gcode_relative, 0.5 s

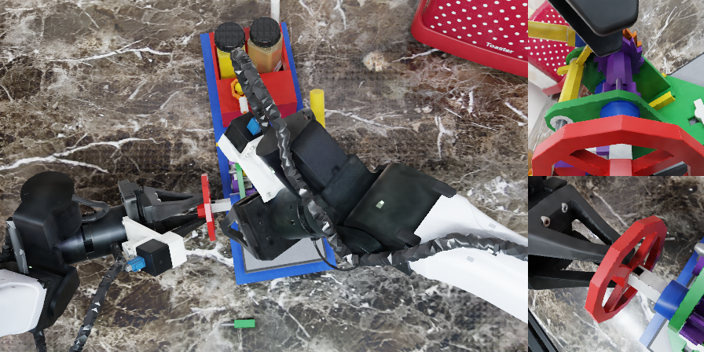R 211 28 162, 15 61 -78, 59 -68 -42, 39. L 240 90 109, 31 -93 -20, -73 -9 -68, 24. Camera 1 -2 853, 36 1 -93, 0 -100 -1

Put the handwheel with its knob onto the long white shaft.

T1 G91 G1 X0.0 Y0.0 Z0.0 A0.0 B0.0 C0.0 S39.7
T2 G91 G1 X4.7 Y-15.5 Z1.0 A0.1 B-0.5 C0.8 S0.0
